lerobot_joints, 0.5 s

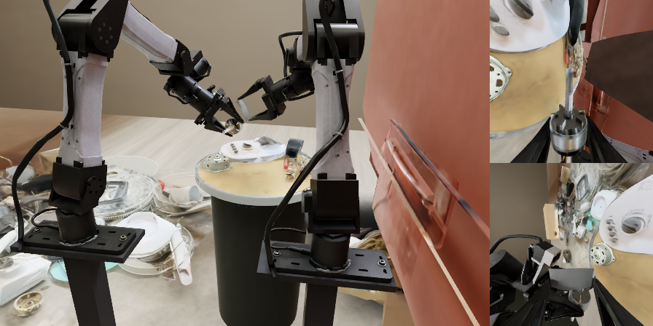R joints 8 114 90 -38 -56 27, 431 -27 172, 14 86 -48, 3 -49 -87, 59. L joints -16 105 77 -37 47 -30, 363 -1 138, 8 -78 -63, 3 -63 78, 42. Camera -515 -166 404, 91 14 -38, 15 -99 0
{"right_j1.pos": 7.9, "right_j2.pos": 114.4, "right_j3.pos": 90.3, "right_j4.pos": -38.3, "right_j5.pos": -56.1, "right_j6.pos": 26.7, "right_grip.pos": 64, "left_j1.pos": -16.1, "left_j2.pos": 105.3, "left_j3.pos": 76.6, "left_j4.pos": -36.8, "left_j5.pos": 46.8, "left_j6.pos": -30.2, "left_grip.pos": 46}

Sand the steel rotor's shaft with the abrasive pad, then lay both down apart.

{"right_j1.pos": 10.6, "right_j2.pos": 111.8, "right_j3.pos": 77.5, "right_j4.pos": -27.1, "right_j5.pos": -56.5, "right_j6.pos": 34.5, "right_grip.pos": 20, "left_j1.pos": -16.1, "left_j2.pos": 105.7, "left_j3.pos": 76.9, "left_j4.pos": -36.7, "left_j5.pos": 47.0, "left_j6.pos": -30.3, "left_grip.pos": 0}
